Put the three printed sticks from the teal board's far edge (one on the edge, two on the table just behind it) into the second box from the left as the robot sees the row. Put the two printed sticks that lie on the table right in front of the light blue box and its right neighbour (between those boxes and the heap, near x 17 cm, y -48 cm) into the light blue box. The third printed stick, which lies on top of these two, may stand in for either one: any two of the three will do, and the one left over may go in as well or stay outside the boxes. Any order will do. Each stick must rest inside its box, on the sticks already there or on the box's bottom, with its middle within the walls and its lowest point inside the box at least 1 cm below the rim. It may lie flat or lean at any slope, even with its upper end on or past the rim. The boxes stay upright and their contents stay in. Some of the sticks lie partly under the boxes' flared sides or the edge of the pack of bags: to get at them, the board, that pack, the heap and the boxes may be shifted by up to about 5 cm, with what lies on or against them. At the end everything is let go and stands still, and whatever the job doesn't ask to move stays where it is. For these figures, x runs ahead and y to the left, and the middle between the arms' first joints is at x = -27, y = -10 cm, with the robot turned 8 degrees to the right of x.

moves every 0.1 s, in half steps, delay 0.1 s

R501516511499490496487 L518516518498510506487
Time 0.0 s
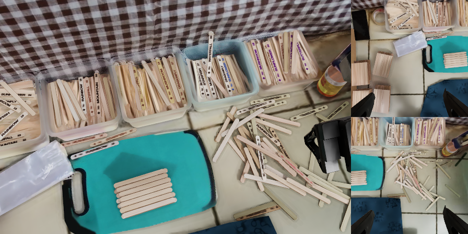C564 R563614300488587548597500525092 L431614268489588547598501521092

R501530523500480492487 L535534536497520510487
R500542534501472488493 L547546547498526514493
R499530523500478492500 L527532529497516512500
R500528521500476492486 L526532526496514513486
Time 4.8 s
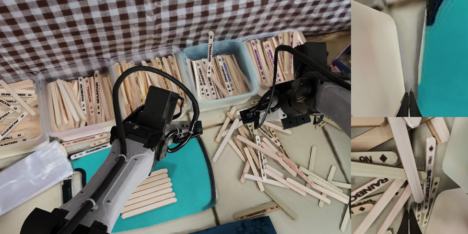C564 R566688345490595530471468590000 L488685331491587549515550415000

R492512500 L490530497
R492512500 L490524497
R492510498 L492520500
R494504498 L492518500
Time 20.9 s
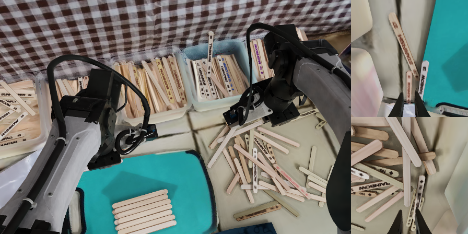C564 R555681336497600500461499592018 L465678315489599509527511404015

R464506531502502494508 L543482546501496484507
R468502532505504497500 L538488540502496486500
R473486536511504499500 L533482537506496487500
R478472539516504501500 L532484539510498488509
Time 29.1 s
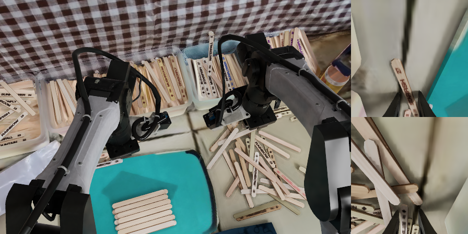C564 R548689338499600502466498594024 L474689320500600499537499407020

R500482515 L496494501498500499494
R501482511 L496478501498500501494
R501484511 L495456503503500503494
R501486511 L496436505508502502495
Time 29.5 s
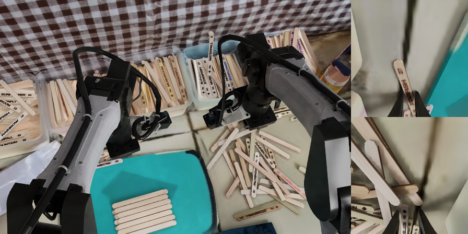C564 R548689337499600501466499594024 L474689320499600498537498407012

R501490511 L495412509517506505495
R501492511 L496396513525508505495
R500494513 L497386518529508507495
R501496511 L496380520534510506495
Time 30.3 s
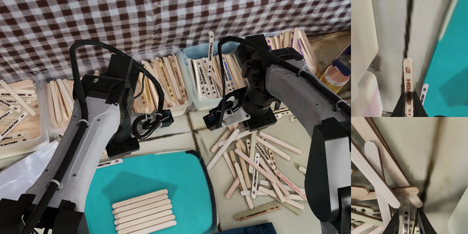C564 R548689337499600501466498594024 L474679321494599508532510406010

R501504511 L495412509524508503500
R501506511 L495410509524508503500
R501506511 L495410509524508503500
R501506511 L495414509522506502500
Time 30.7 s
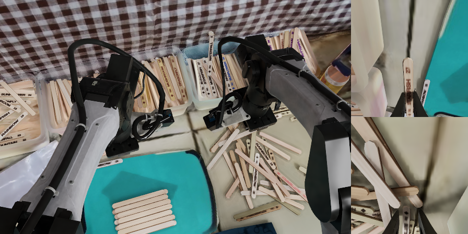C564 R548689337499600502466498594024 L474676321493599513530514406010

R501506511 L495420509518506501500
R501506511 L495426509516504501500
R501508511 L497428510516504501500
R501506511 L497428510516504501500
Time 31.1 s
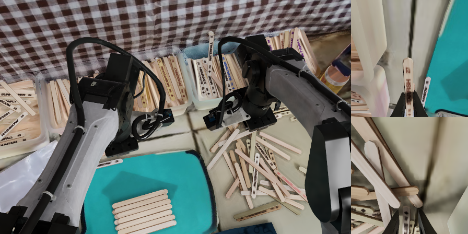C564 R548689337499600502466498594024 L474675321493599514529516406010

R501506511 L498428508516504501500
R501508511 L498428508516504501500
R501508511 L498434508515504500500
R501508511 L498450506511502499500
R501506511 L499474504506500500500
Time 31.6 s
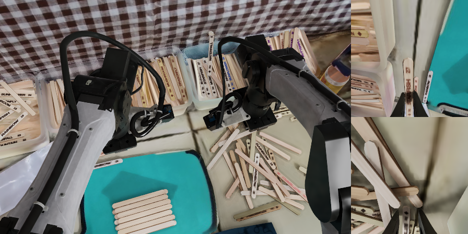C564 R548689337499600502466498594024 L474667322493598521528522406010

R501506511 L499490504
R501506511 L499494502
R501508511 L499496502
R501508511 L501496502
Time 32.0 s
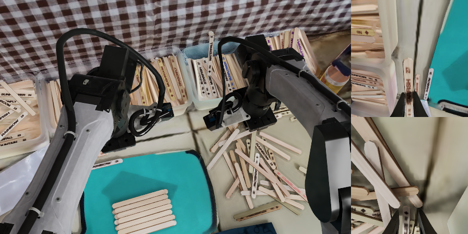C564 R548689337499600502466498594024 L473667322493598521528522406010

R501508511 L501494504
R501508511 L501494504
R501506511 L501496502
R501506511
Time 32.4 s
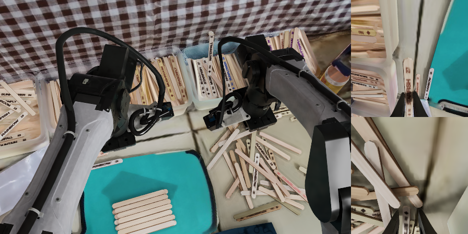C564 R548689337499600502466498594024 L473666322493597521528523407010

R501506511
R501506511
R501506511 L475498515504500501500
R501506511 L449496533508502502500
R501508511 L437492542510502503500
R501506511 L420496551512502503500
R501506511 L418508551509504505500
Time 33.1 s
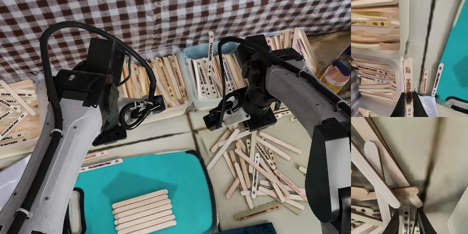C564 R548689337499600502466498594024 L466662327492596528528529408009

R501506511 L438520540505506504500
R501506511 L445532538501506504500
R501506511 L446542540499506504500
R501506511 L448546543499504504500
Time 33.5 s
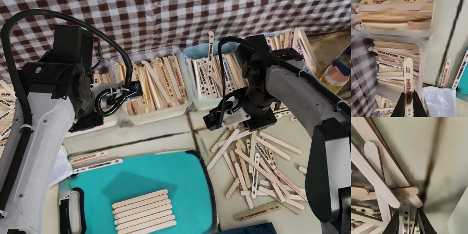C564 R548689337499600502466498594024 L457658334490593535526536411009

R501508511 L453546540499502502500
R501508511 L466564536
R501506511 L478584533496504501500
R501506511 L484606525494502500500
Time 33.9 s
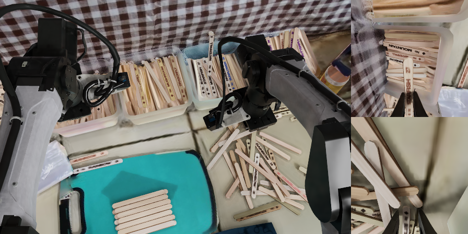C564 R548689337499600502466498594024 L451661341489591539525541412009

R501508511 L487618517492502500500
R501506511 L487608500486500498500
R501506511 L487600488482500499500
R501506511 L488582486484500499518
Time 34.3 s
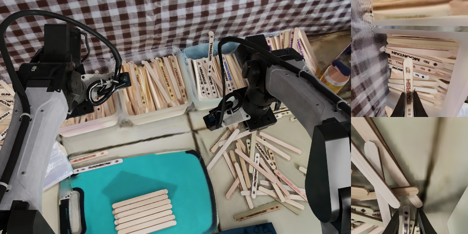C564 R548689337499600502466498594024 L451667345489590542524543413009

R501508511 L489570486486500498518
R501508511 L490564485486500498509
R503506511 L491562483486500498500
R501506511 L491530481486500498500
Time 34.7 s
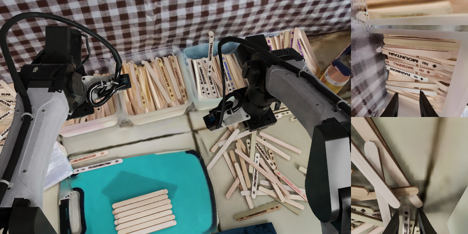C564 R548689337499600502466498594024 L451668345489590541524543413026

R501506511 L492500477486500498500
R501506511 L492496485488500499500
R501506511 L495470496
R501506511 L497460491494500498500
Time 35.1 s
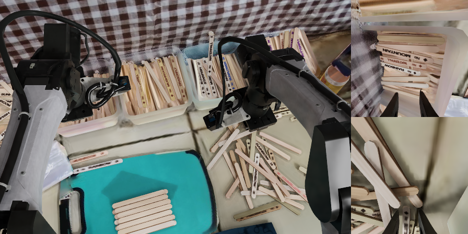C564 R548689337499600502466498594024 L451664341489592537524538411026

R501506511 L504478472490500497500
R501506511 L513494464491498495500
R501506511 L523520438481496492500
R501506511 L529528417476494491500
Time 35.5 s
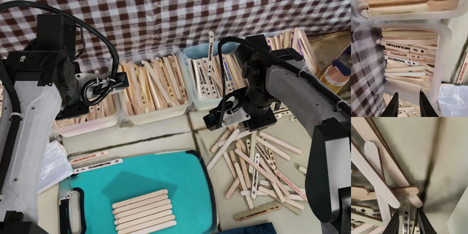C564 R548689337499600502466498594024 L451659336489594532525534409026

R501508511 L528528435479494492500
R502508507504502501495 L531530438478494489500
R501508502504504501495 L529536436474494488500
R501508504502504501494 L527552437470494487500
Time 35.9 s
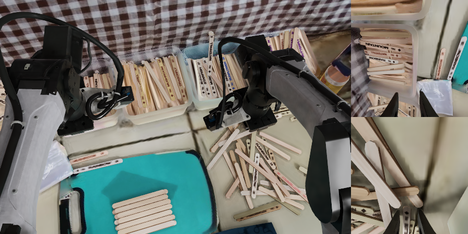C564 R548689337499600502467497594020 L455661326490597522527524407026

R500508506502504501494 L526562447470496487500
R500508506502504501494 L521578456469496485500
R500508506502502501494 L519598458467496486500
R501494504500502500495 L515616463467496486500
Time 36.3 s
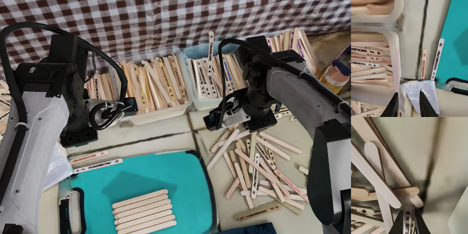C564 R548689337499600503468497595012 L457664321495599514528515405026

R500478506500502500495 L513630462466496488500
R500456506504502501495 L510620467471496491500
R499436512508502502495 L509606476479496492500
R495412524519500506495 L506592479483496493500
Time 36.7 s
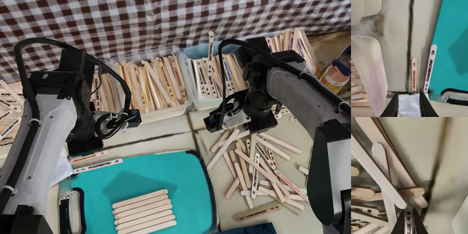C564 R548689334499600500468500595010 L458676319497600506528506404026

R495394532527500508507 L507588477483496495500
R494388536531500509500 L507582477483498495500
R495396532529500509500 L505576476485498495500
R498414522525500507500 L505570476485496495500
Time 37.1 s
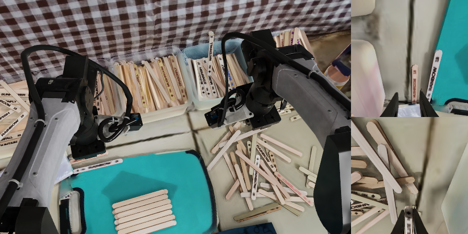C564 R547680336497600507468492594010 L459680319497600505528506404026

R499426518521500506500 L505566475485496495500
R502430515520502504500 L505562476485496495500
R502436515518502503500 L504562474483496495500
R502438515518502503500 L503562476485498495500
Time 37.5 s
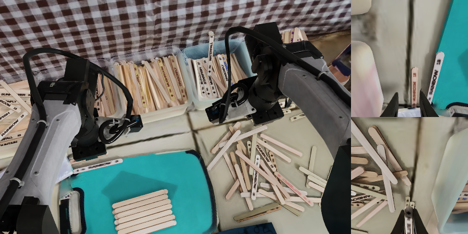C564 R547675337495599512468487594010 L459681319497600505529506404026

R502440515517502505500 L505564476485498495500
R502438515517502505500 L505564476485498495500
R502440513517502505500 L505562476485498495500
R502446513515502505500 L504562474483498495500
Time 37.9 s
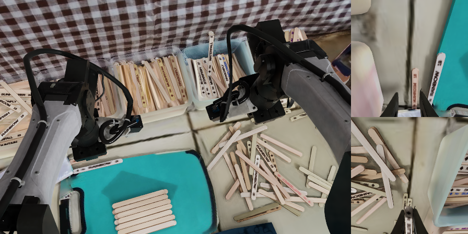C564 R547673338494599515468484593010 L459682319497600506529506404026

R505450512514502502500 L504560474483498495500
R505454512512502501500 L505560475483498495500
R505456512512502501500 L505558475485498495500
R505456512512502501500 L504548478487498496500
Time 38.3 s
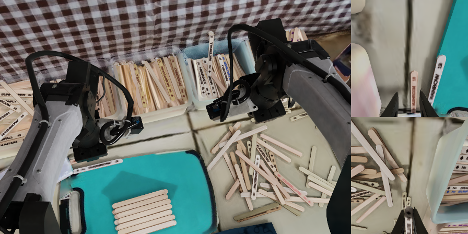C564 R547672338494599516468483593010 L459686317498600502529502404026

R505456512512502501500 L503526488492498498500
R505460512512502501500 L502508499
R503472509508502502500 L502508499
R502486507 L502508499
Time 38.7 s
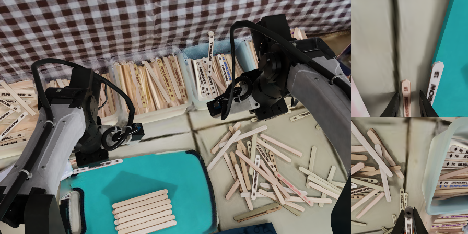C564 R546667338493598520468478592010 L459689316499600499529500404026

R502496507 L502508499
R500496506 L501508498
R498496506 L502508499
R498496506 L502508499
R500496506 L501508498
R499498504 L501508498
L502508499
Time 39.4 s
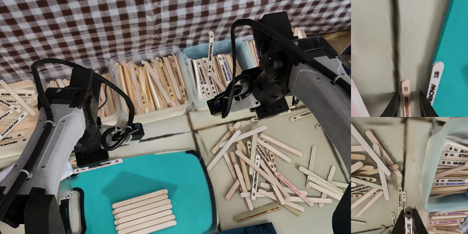C564 R546666339493597521469477592010 L459689316499600499529500404026

L502508499
L502506499
R476498518504500501500 L501508498
R452496536508500502500 L501506498
R439500544508500502500 L502508499
R425518542504498501500 L502506499
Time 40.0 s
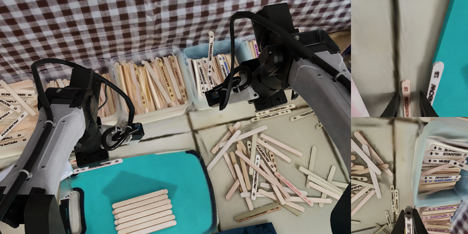C564 R542662345491596528470471591010 L459689316499600499529500404026

R423526542502500501500 L502506499
R442526533501502498500 L502506499
R449524533502502499500 L502506499
R450524535503502497500 L502506499
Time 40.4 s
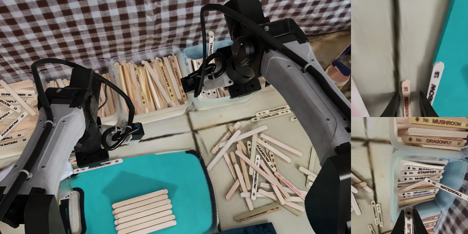C564 R531662352487594532470465589010 L459689316499600499529500404026

R454526534 L501506498
R460530530499502496500 L501506498
R476556524499502496500 L502506499
R485576523 L502506499
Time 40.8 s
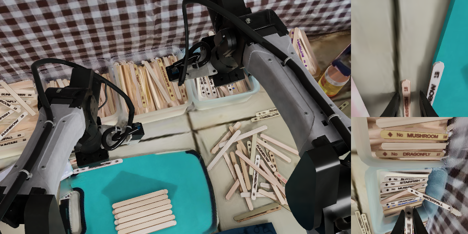C564 R524662359486592537471461587010 L459689316499600499529500404026

R491598516496500493500 L502506499
R494616505492500491500 L501506498
R498602493490500491500 L501506498
R502588480486500490500 L501506498
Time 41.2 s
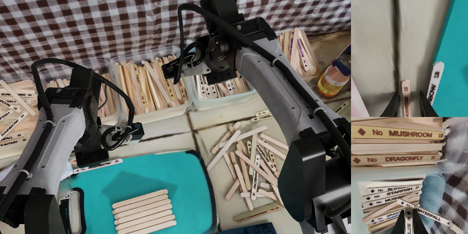C564 R522670365485590541472457586010 L459689316499600499530500404026

R502568480488500490516 L502506499
R502556480488498492516 L502506499
R502550478488498492510 L501506498
R503546476488498492500 L501506498
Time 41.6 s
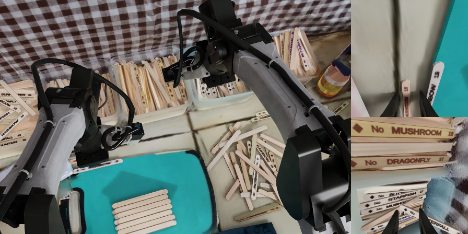C564 R523671365485590540472457586026 L459689316499600499530500404026

R504516474488498492500 L502506499
R505488470488498492500 L502506499
R500478479492498493500 L501506498
R497450491 L501506498499500498495
